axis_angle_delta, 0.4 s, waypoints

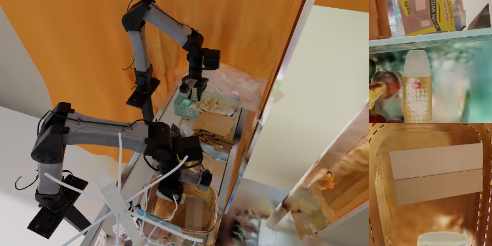R 391 -167 109, 27 -20 -94, 19 -95 26, 32. L 276 294 82, 12 -32 -94, -98 10 -16, 45. Camera 519 -435 820, -24 60 -77, 93 37 0

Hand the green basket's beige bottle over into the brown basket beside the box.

right position: 0.7 -1.7 -4.3; rotation: -0.90 -0.44 0.02 6.3; gripper: 2.0
left position: 1.3 -0.8 -3.6; rotation: -0.88 -0.43 -0.21 3.6; gripper: 4.5
